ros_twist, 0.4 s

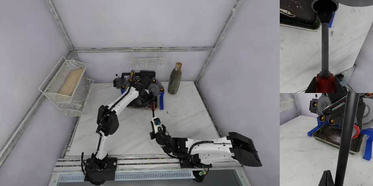R 201 -27 185, 89 36 -26, 38 -92 2, 0. L 354 -47 187, 4 -53 -85, 17 -83 53, 24. Camera -118 58 881, 64 -1 -77, -2 -100 0

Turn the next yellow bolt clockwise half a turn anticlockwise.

right_twist: {linear: {x: -0.015, y: -0.022, z: 0.027}, angular: {x: 0.01, y: 0.01, z: -0.01}}
right_gripper: {position: 0.000}
left_twist: {linear: {x: -0.006, y: 0.001, z: 0.000}, angular: {x: 0.00, y: 0.02, z: -0.01}}
left_gripper: {position: 0.000}
